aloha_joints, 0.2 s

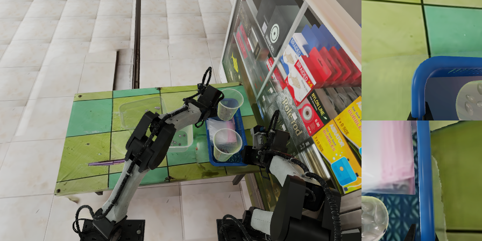R joints -19 77 29 -15 -23 -7, 280 -257 31, 52 23 -82, -2 -96 -29, 12. L joints -38 137 106 -20 -11 -39, 492 -117 34, 60 -22 -77, -1 -96 27, 4. Camera -80 17 825, 54 -2 -84, -1 -100 2
[-0.666, 2.392, 1.842, -0.355, -0.199, -0.686, 0.04, -0.331, 1.348, 0.511, -0.265, -0.402, -0.130, 0.12]

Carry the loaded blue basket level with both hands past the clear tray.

[-0.665, 2.387, 1.903, -0.421, -0.193, -0.679, 0.00, -0.332, 1.324, 0.572, -0.351, -0.410, -0.140, 0.00]
